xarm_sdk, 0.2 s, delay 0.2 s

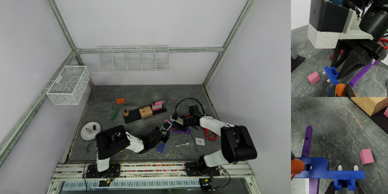R 275 -164 70, 19 68 -71, 96 -27 0, 26. L 228 -115 115, 63 -73 -25, -76 -65 -1, 14. Camera -114 58 871, 64 -2 -77, -2 -100 1
right.set_servo_cartesian([275.2, -164.2, 69.8, -179.7, -45.1, 74.3])
right.set_gripper_position(239)
left.set_servo_cartesian([228.1, -114.8, 115.5, -178.4, -75.3, -50.8])
left.set_gripper_position(127)

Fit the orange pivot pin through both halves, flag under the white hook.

right.set_servo_cartesian([275.3, -164.4, 69.7, -179.6, -45.1, 74.1])
right.set_gripper_position(130)
left.set_servo_cartesian([228.6, -115.0, 107.0, -178.8, -76.1, -50.4])
left.set_gripper_position(0)
